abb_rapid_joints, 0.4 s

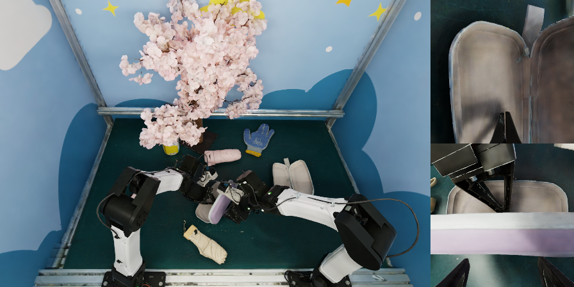R joints 48 92 49 -14 -12 -13, 248 -20 54, 23 50 -83, 87 -49 -5, 79. L joints -25 110 58 -20 40 -3, 285 45 20, -8 -69 -72, -45 -62 64, 0. Camera -122 67 891, 63 -3 -78, -1 -100 3
T_ROB_R: MoveAbsJ [48.1,91.9,48.6,-13.9,-11.7,-12.8], vmax, fine, tool0;
T_ROB_R: g_MoveTo 78.6;
T_ROB_L: MoveAbsJ [-25.0,109.9,58.4,-19.8,40.0,-3.4], vmax, fine, tool0;
T_ROB_L: g_MoveTo 0.0;

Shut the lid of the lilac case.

T_ROB_R: MoveAbsJ [48.6,91.9,50.5,-8.5,-11.7,-13.2], vmax, fine, tool0;
T_ROB_R: g_MoveTo 79.5;
T_ROB_L: MoveAbsJ [-25.7,110.5,58.4,-21.0,37.5,-3.2], vmax, fine, tool0;
